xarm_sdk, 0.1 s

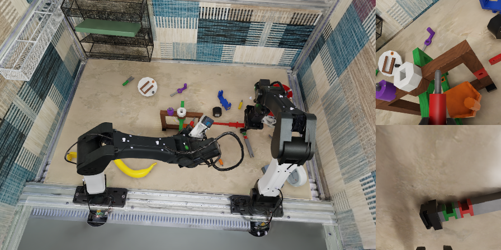R 328 -278 63, 2 14 -99, -100 2 -2, 14. L 247 -28 159, 88 3 -47, -24 -82 -52, 13. Camera -184 -28 946, 49 1 -87, 6 -100 2
right.set_servo_cartesian([328.5, -278.2, 62.8, -178.8, 8.3, -91.0])
right.set_gripper_position(130)
left.set_servo_cartesian([247.0, -27.9, 158.9, -131.8, -45.6, -55.3])
left.set_gripper_position(123)

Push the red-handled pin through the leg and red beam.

right.set_servo_cartesian([328.3, -278.3, 62.9, -178.8, 8.2, -90.9])
right.set_gripper_position(0)
left.set_servo_cartesian([239.9, -53.3, 129.9, -128.1, -47.9, -58.2])
left.set_gripper_position(0)
